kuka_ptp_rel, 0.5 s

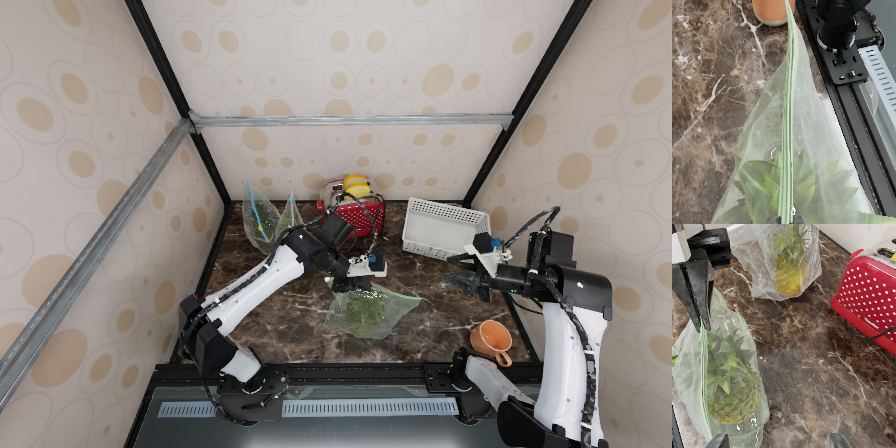R joints -16 55 82 -88 -58 -59, 172 -211 362, 46 75 -47, 85 -52 1, 45. L joints -45 88 86 -60 39 49, 173 -22 266, -18 -71 -68, -97 25 0, 4. Camera -126 65 886, 64 -1 -77, -1 -100 0

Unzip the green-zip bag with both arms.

R: GRIP(45.3)
L: PTP_REL {A1 0.06, A2 -0.03, A3 -0.18, A4 0.23, A5 0.08, A6 0.11}
L: GRIP(0.0)
